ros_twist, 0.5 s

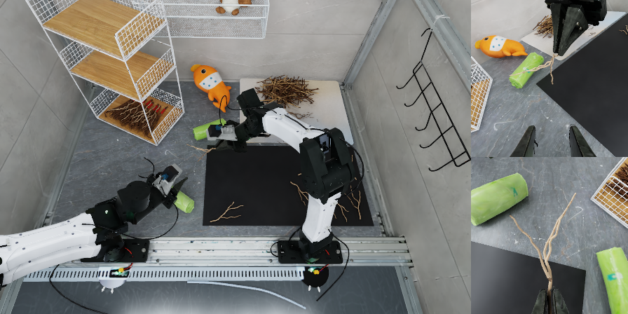R 315 -12 131, -6 72 -70, 96 22 14, 4. L 197 105 145, 77 -56 -32, -64 -73 -24, 32. Camera -173 -47 891, 51 -2 -86, 0 -100 3

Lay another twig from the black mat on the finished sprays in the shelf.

right_twist: {linear: {x: -0.001, y: 0.002, z: -0.001}, angular: {x: 0.00, y: 0.00, z: 0.00}}
right_gripper: {position: 0.000}
left_twist: {linear: {x: 0.015, y: -0.011, z: -0.003}, angular: {x: 0.00, y: -0.01, z: 0.02}}
left_gripper: {position: 0.033}
